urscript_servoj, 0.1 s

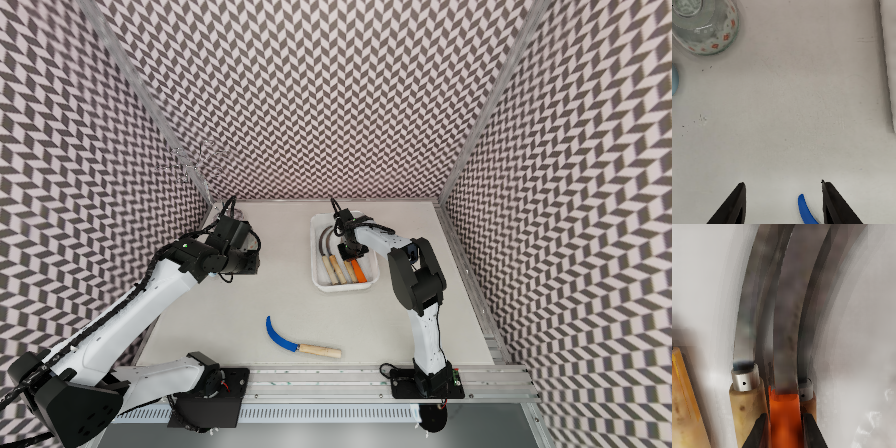R joints 27 123 94 -51 3 6, 405 -110 39, 17 2 -99, 35 -93 4, 19. L joints -24 74 69 -60 -11 -21, 287 213 204, 45 0 -89, -1 -100 0, 46. Camera -42 -58 798, 63 1 -78, 0 -100 -1
servoj([0.4699, 2.1439, 1.6424, -0.8879, 0.0601, 0.1041]) # right
rq_move(203) # right
servoj([-0.4210, 1.2856, 1.2092, -1.0490, -0.1899, -0.3698]) # left
rq_move(132) # left

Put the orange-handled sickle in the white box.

servoj([0.4771, 2.1366, 1.6389, -0.8649, 0.0350, 0.1071]) # right
rq_move(168) # right
servoj([-0.4210, 1.2858, 1.2092, -1.0503, -0.1895, -0.3697]) # left
rq_move(130) # left
